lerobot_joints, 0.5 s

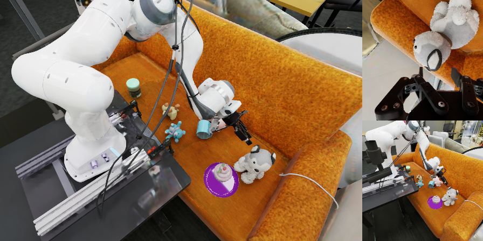R joints 28 77 -44 -107 -66 164 120, 533 -305 224, 15 -84 -52, 71 46 -53, 60. Camera 1 -451 1056, 35 43 -83, 78 -63 0
{"j1.pos": 28.4, "j2.pos": 77.0, "j3.pos": -44.2, "j4.pos": -106.5, "j5.pos": -66.3, "j6.pos": 164.5, "j7.pos": 119.9, "grip.pos": 68}

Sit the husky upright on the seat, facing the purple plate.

{"j1.pos": 30.0, "j2.pos": 76.9, "j3.pos": -45.5, "j4.pos": -108.2, "j5.pos": -66.3, "j6.pos": 166.6, "j7.pos": 120.3, "grip.pos": 73}
